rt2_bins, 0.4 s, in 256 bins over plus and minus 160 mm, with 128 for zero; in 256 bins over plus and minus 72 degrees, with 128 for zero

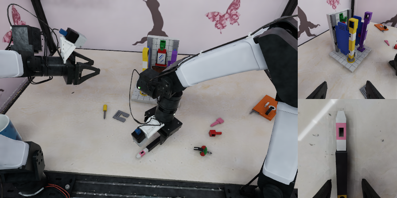R 174 -19 24, -9 14 -99, 69 72 4, 46. L 312 204 190, 53 -79 -32, -83 -55 0, 59. Camera -193 5 543, 72 2 -69, 5 -100 3

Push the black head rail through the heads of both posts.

0 128 128 128 128 128 128 132 128 128 127 128 128 128 92
